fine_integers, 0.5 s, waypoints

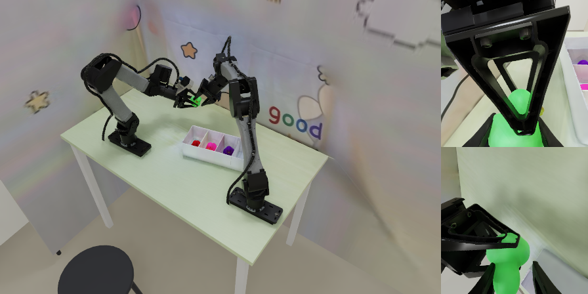R 270 121 145, -31 58 -75, 32 -68 -66, 42. L 272 141 132, 42 -84 -35, -91 -39 -16, 43. Camera -690 -594 1057, 60 38 -71, 53 -85 0
26987,12070,14495,-23744,-5428,2456,4185,27231,14091,13208,17928,-13216,13827,4256

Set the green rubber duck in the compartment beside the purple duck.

26963,12059,15201,-23788,-5438,2018,3359,27241,14104,13190,17930,-13203,13820,3974
